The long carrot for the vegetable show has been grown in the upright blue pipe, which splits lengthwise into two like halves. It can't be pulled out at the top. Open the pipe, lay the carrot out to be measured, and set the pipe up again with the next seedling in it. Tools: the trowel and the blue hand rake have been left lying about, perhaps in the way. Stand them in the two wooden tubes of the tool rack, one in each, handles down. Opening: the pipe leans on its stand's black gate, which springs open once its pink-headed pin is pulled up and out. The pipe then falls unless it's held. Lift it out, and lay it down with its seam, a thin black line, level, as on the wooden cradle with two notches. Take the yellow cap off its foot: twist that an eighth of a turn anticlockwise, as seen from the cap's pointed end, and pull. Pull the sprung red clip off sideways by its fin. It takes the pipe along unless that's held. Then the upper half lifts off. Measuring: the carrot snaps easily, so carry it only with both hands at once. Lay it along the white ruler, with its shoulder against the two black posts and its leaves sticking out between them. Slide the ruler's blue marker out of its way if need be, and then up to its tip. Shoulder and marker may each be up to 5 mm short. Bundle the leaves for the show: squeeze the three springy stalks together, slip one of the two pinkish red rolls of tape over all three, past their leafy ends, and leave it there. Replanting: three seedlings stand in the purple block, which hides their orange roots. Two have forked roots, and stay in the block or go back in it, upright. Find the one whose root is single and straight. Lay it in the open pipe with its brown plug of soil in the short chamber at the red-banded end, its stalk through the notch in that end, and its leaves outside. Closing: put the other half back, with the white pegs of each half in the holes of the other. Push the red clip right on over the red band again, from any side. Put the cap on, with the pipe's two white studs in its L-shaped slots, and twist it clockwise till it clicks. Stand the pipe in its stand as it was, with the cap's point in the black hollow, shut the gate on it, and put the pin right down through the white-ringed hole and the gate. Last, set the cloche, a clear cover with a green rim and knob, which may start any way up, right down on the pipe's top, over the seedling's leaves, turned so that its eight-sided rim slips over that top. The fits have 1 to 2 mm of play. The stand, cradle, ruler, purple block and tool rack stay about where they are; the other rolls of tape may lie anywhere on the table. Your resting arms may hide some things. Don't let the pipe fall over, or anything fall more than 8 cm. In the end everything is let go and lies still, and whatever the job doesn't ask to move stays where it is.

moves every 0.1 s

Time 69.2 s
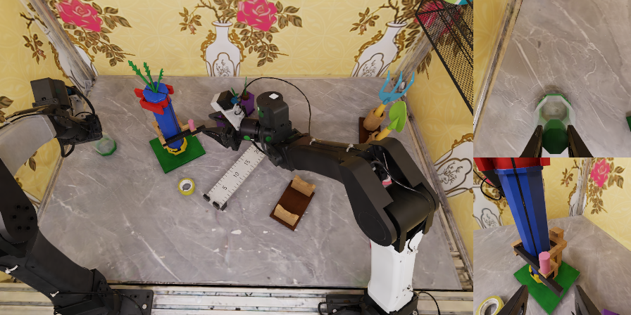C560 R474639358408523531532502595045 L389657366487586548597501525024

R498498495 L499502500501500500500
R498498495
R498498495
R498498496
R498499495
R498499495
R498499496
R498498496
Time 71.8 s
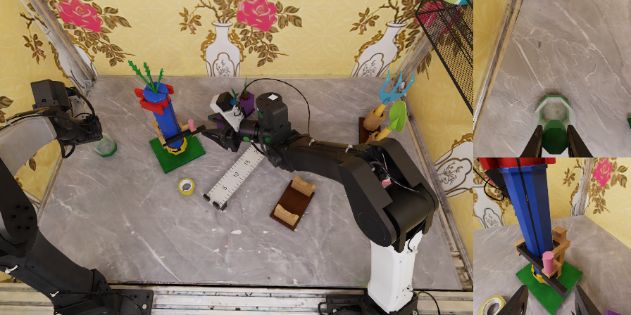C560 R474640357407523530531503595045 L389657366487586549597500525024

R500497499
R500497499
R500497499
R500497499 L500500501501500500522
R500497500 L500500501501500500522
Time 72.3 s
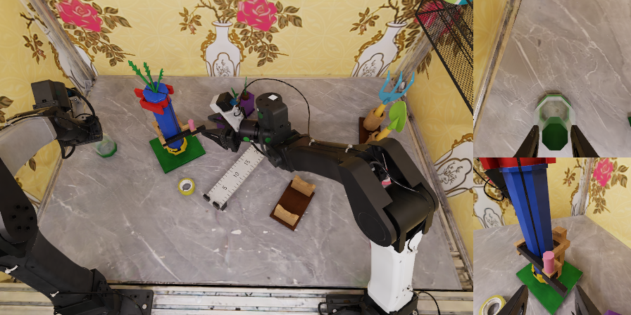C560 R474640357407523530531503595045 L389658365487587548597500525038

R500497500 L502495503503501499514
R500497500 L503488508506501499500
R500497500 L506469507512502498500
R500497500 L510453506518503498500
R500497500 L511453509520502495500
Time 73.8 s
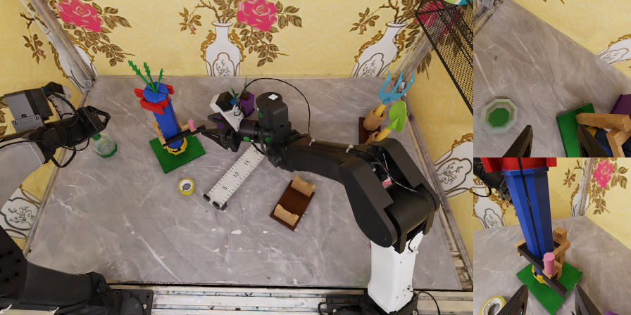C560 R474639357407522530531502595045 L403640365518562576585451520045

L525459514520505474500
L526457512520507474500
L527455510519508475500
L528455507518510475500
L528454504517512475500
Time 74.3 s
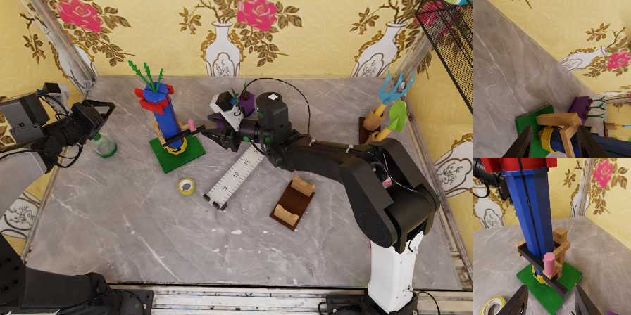C560 R474639357407522530531502595045 L411632366538542582565424509045

L528454500515514476500
L528455497514516476500
L528455493513518477500
L529457490511519478500
L528461487509520479500
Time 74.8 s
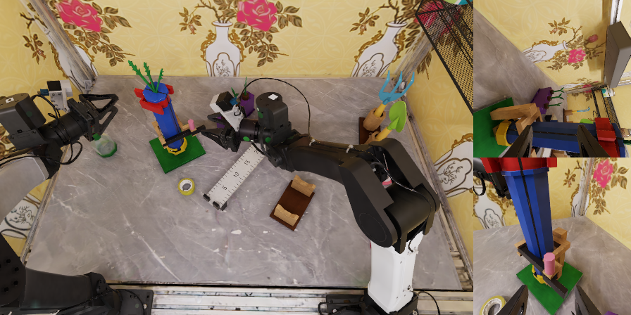C560 R474639357407522530531502595045 L420622363560521577538408495045

L526465486507520482500
L520472489506517487500
L516477490504515490500
L514482491503514492500
L512486492502513493500
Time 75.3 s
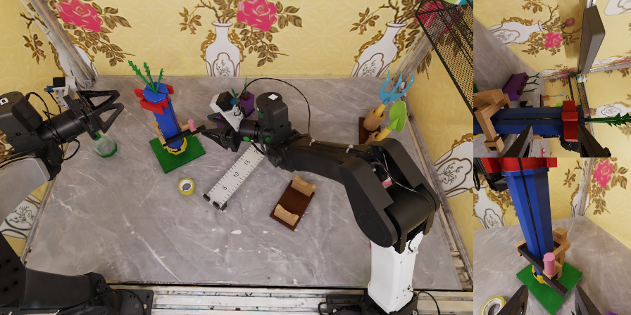C560 R474639357407522530531502595045 L427615359575509566520403490045

L510488493502512494500
L508492496503510495500
L507494497500510494500
L508496497498510492500
L509496496496511491500
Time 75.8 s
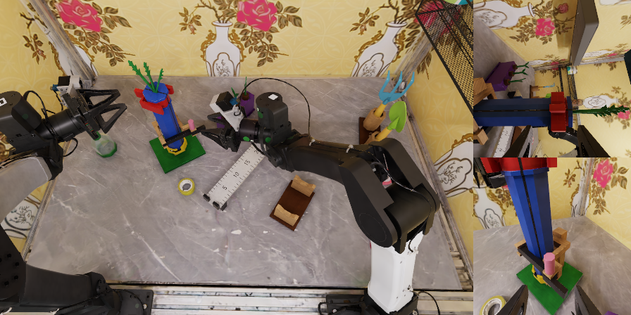C560 R474639357407522530531502595045 L429613357581504559511401491045

L508497497498509493500
L506497499500507496500
L504498500502505499500
L503498501503504500500
L503500501503503500500
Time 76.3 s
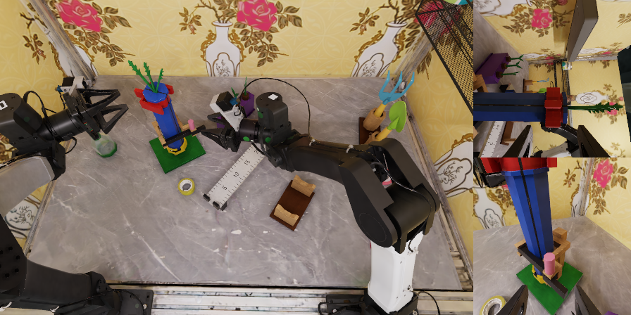C560 R474639357407522530531502595045 L430612356584501554504400495045

L502500502503502501500
L502501502503502501500
L502502502502502501500
L502502502502502501500
L502502502502502501500
L502501502502502501500
L502501502503502501500
L501501503503502501500
L501501503503502501500
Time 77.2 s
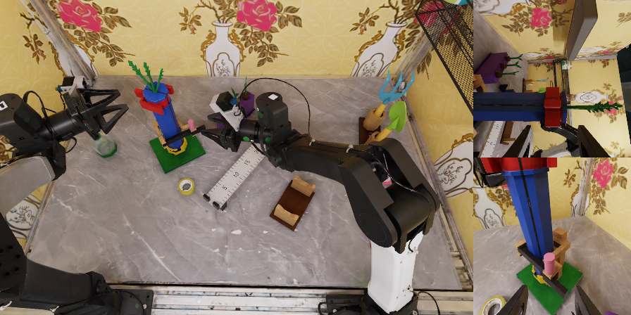C560 R474639357407522530531502595045 L430612356585500553504400495045

L501501502
L501499502
L501499502
L501499502
L501499502
L501499502
L501499502
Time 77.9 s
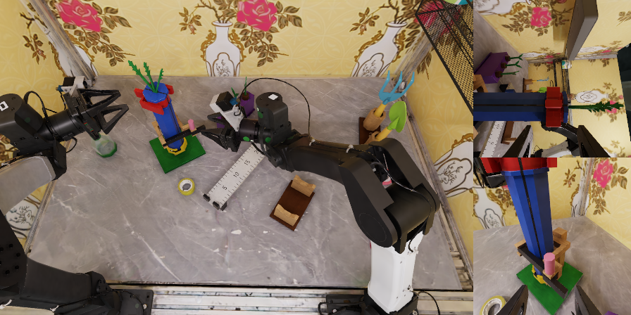C560 R474639357407522530531502595045 L430612356585500553504400494045

L501499502
L501499502
L501498501
L501497501
L501497501
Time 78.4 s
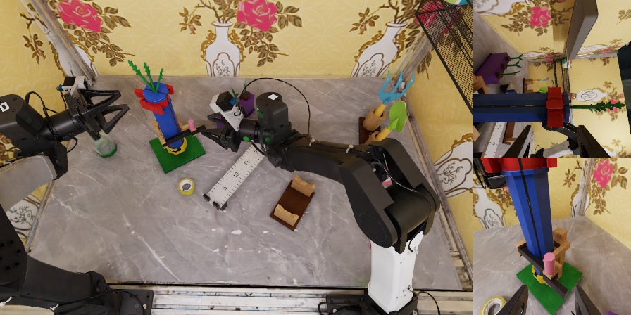C560 R474639357407522530531502595045 L430612356585500552504400493045

L501497501
R490500502500500500495 L509498506500500500495
R483501503500499500495 L516498511500500501495
R479501505500499500494 L517498513
R480507507499500500495 L513500514
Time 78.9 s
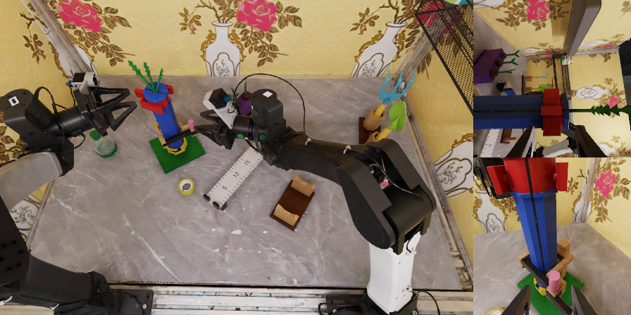C560 R469634356406519528529500596038 L436611357587500549504400492041

R484518509497501498500 L507502513500496500500
R487524509496501497500 L505503512500496500500
R491521508496501497500 L502501510500496500500
R492518507497501498500 L502498509501496501500
R492517507497501498500 L503497509501497501500
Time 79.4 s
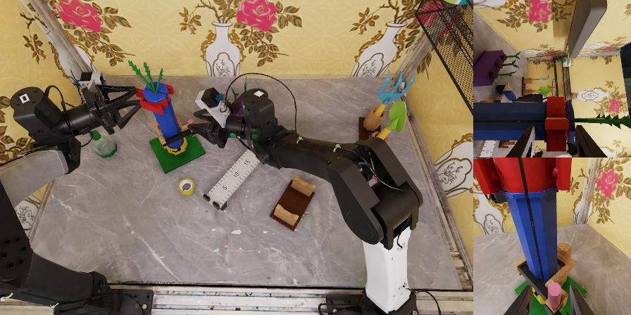C560 R465636358406519529529500596036 L439613360586500550504400494041

R490518507497501498500 L504497509501497501500
R489518507497501498500 L505498509
R491518506497501498500 L503500508
R494518506496501497500 L501501507
R497518505496501497500 L499501506
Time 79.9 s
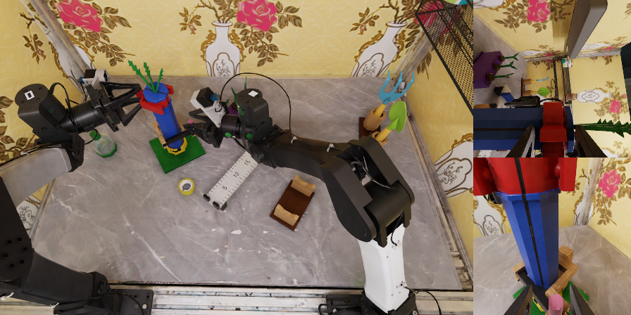C560 R462636358406519528529500596036 L441612361586500550504400493041

R498517505497501497500 L498501505
R498517505497501498500 L498500505
R498517505497501498500 L498500505
R498517504497501498500 L499500505
R498517504497501498500 L499500505
R498517504497500498500 L499501505
R498517504497500498500 L498501504
R498517504497500498500 L498500504
R498517505497501498500 L499500504
R498517505497501498500 L498500504
R498517505497501498500 L499500504
R498517505497501498500 L499500504
R498517504497501498500 L498500504
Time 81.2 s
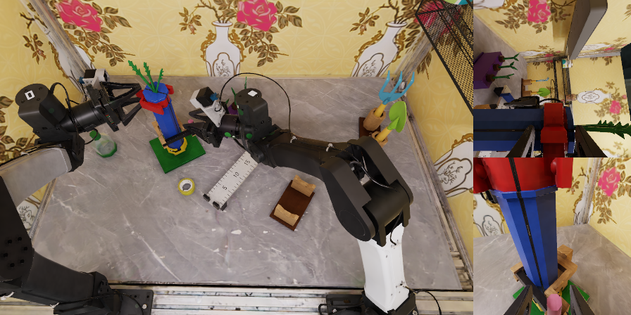C560 R462637359406520529529501596036 L441612361586500551504400493041

R499515504498500498500 L498500504
R499511503 L499500504
R499510502 L499500504
R499510502 L499500504
R499510502 L499500504
R499510502 L499500504
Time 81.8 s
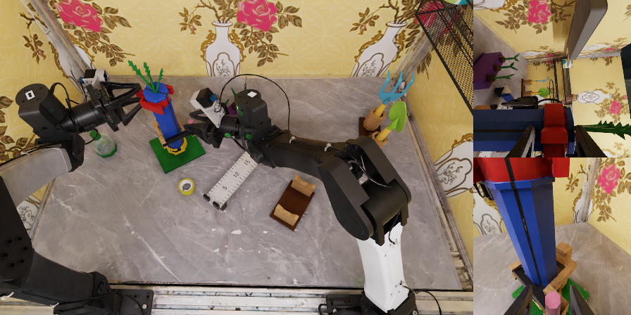C560 R462638359406520529530501595036 L441612361586500551504400493041

R499509502 L499500504
R499509502 L499500503
R500505501
R500502501
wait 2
R500502501
R500502501
R500502501500500499495 L500500500500500500495
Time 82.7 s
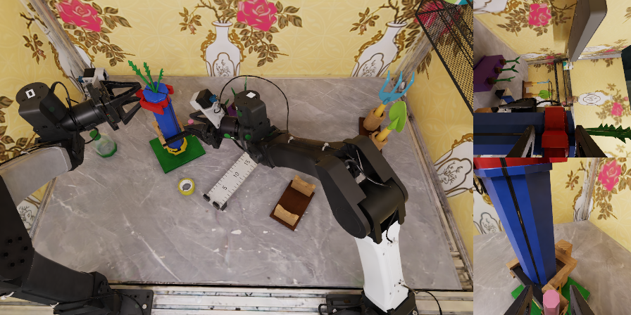C560 R462640360407521529530502595035 L440612362585501552505400493040

R500503501499500499495 L500500500500500500495
R500503500499500499494 L500500500500500500494
R500503501500500499494 L500500500500500500494
R500503500500500499494 L500500500500500500494
R500502501500500500494 L500500500500500500494
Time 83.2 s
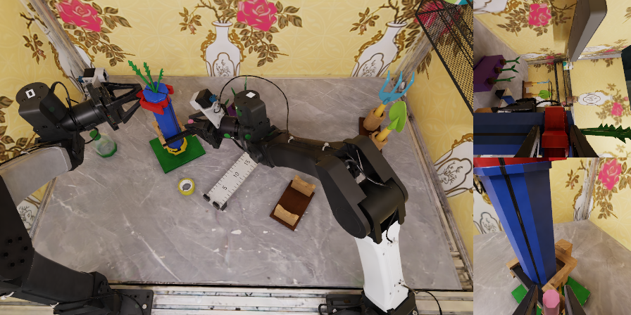C560 R462640360407521529530503595025 L440612362585501552505400493030

R500502501500500500494 L500500500500500500494
R500502500500500500494 L500500499500500500494
R500502500500500499494 L500500500500500500494
R500502501500500499494 L500500500500500500494
R500502501500500500494 L500500500500500500494
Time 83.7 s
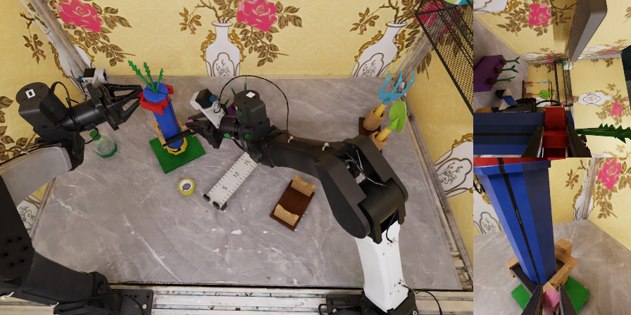C560 R462640360407522529530503595015 L440612362585501552505400493022

R500502500500500500494 L500500500500500500495
R500502500500500500495 L500500500500500500495
R500502500500500500495 L500500500500500500507
R500502500500500500507
R500502500
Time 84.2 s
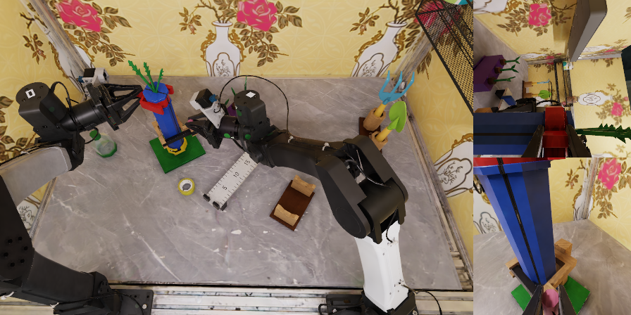C560 R462640360407522529530503595014 L440612362585501552505400493022

R500502500
R500502500
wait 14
R501497500501500500500
R501492499
R501487499502500501500
R501483499503500502500
R502478498504500502500
R502474498504500503500
R502474498504500503500
R502474498504500503500
R502474498504500503500
R502474498504500503500
R502475498504500502500
R502475498504500502500
R502475498504500502500
R502475498504500503500
R502476498504500503500
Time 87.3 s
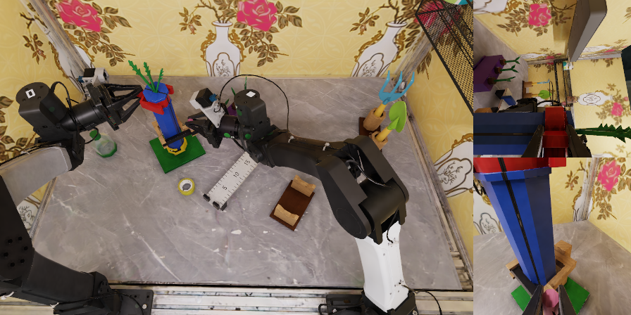C560 R462639360407521529530502595014 L440612362585501552505400493022

R501478498504500502500
R501484499503500502500
R501487499
R501488499
R501488499
R501488499
R501488499
R501488499
R501488499
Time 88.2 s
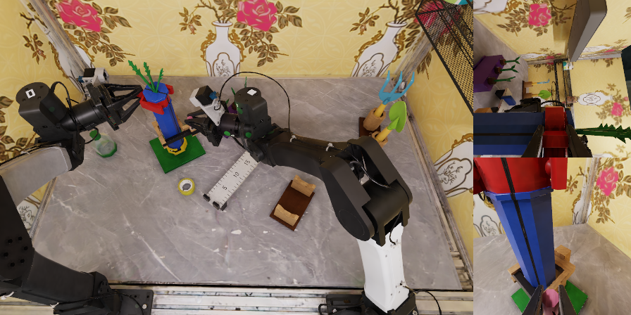C560 R462636360407520530530501595014 L440612362585501552505400493022

R501489499
R501492499
R500494499
R500497499
hold
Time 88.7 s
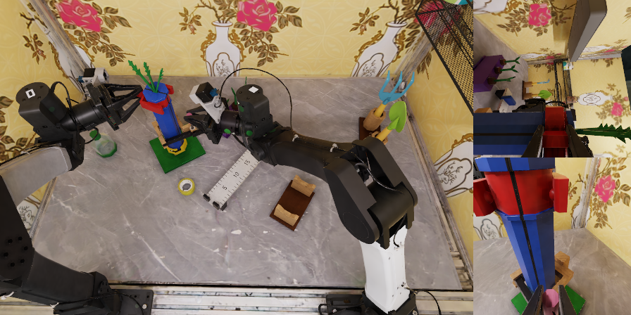C560 R462632359406517530531499595014 L440612362585501552505400493022

R499504500
R500507501
R500508500
R500508500
R500508500
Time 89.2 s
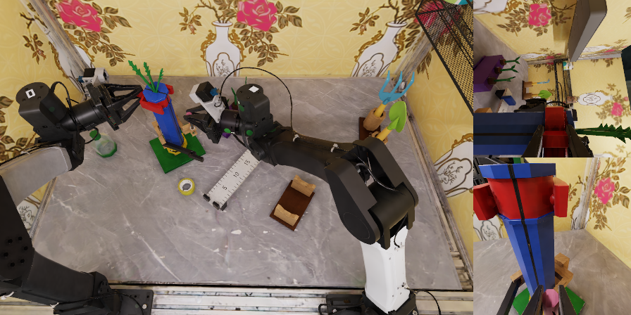C560 R462631359406517530531498595014 L440612362585501552505400493022

R499508500
R499508500
R500508500
R500508500
R499508500
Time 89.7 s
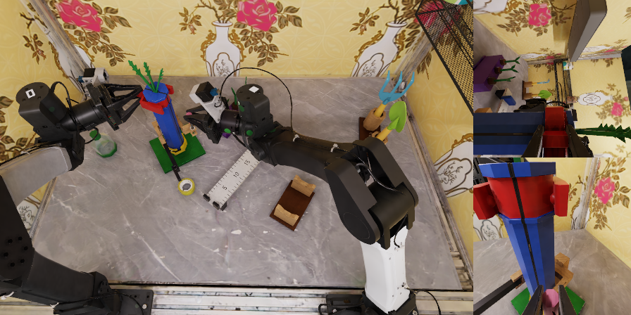C560 R462632359406517530531499595014 L440612362585501552505400493022

R499507500
R499507501
R499507501
R499507501
R499507501
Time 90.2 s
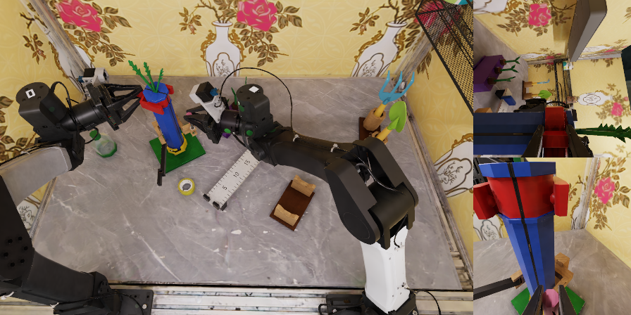C560 R462632359406517530531499595014 L440612362585501552505400493022

R499507500
R500510501498499498500
R500513501498499498500
R499518501497499498500
R499522502496500497500
R499524503496500497500
R499524503496500497500
R499527503495500497500
R499530503495500496500
R499533503494500496500
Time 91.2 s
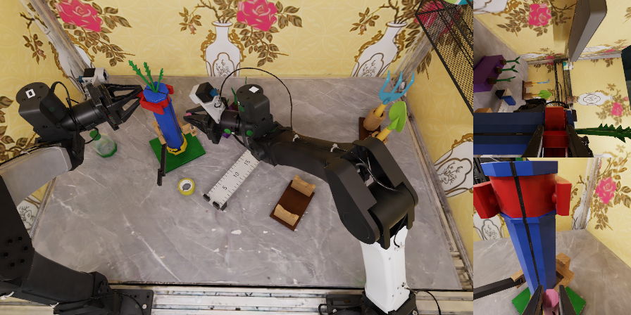C560 R462632359406517530530499595014 L440612362585501552505400493022

R498535503494500496500
R498533503494500496500
R499533503494500496500
R499530502495500496500
R499527502495500496500
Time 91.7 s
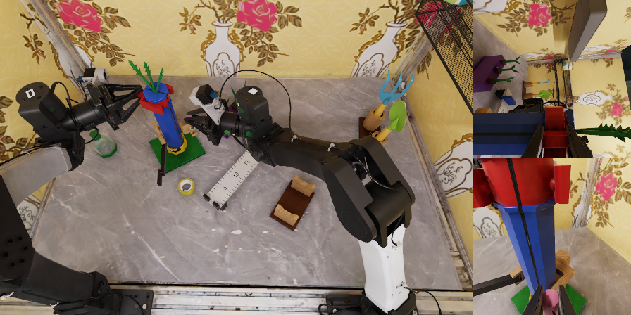C560 R462634359406518530530499595014 L440612362585501552505400493022

R499526502495500496500
R499526502495500496500
R499526502495500496500
R499526502495500496500
R499526502495500496500
R499523502496500497500
R499515501497500498500
R499506500
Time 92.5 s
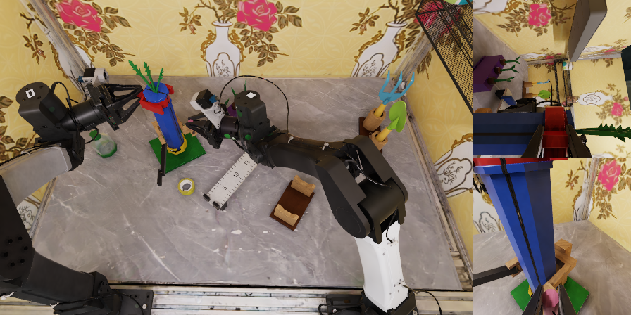C560 R462640360407521529530502595014 L440612362585501552505400493022

R500503500
R500503500
R500503500
R500503500
R500503500
R500503500
R500503500
R500502500
R500502500
R500502500
R500502500
R500502500
R500502500
R500502500499500500536
R500502500499500500536
R500500501500500500520
